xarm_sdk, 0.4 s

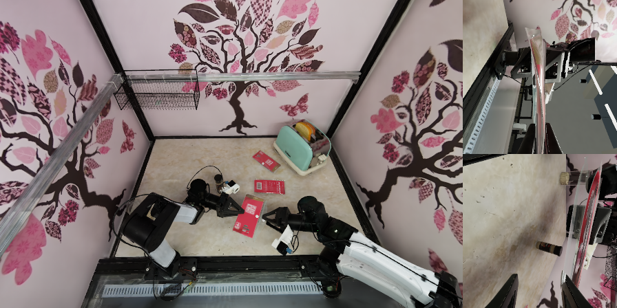R 138 -78 163, 27 83 -49, 19 45 87, 43. L 163 27 188, -37 -93 -1, 1 -2 100, 9. Camera -129 64 881, 64 -1 -76, -2 -100 -1
right.set_servo_cartesian([137.8, -77.6, 162.6, 119.1, -2.3, 160.8])
right.set_gripper_position(397)
left.set_servo_cartesian([163.1, 27.3, 187.8, 90.8, 0.7, -21.4])
left.set_gripper_position(81)

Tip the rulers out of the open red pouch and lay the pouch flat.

right.set_servo_cartesian([134.0, -104.9, 171.5, 118.0, -3.0, 160.5])
right.set_gripper_position(772)
left.set_servo_cartesian([163.3, 27.2, 187.1, 90.8, 0.8, -21.4])
left.set_gripper_position(11)
